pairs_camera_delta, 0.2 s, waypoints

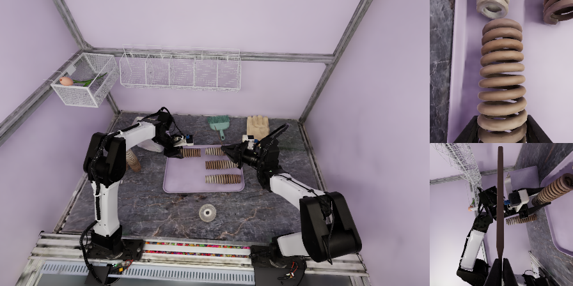R 37 21 752, -87 -30 38, 3 76 65, 5. L -172 48 943, 42 49 76, 8 82 -57, 46. Camera 824, 1 -62 -79

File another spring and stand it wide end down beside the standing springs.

R: position x=-17 y=-1 z=-1 rotation rx=+0.6 ry=-1.6 rz=-1.2 grip=-5 | L: position x=+5 y=-53 z=-60 rotation rx=+7.5 ry=-1.1 rz=-4.6 grip=-46
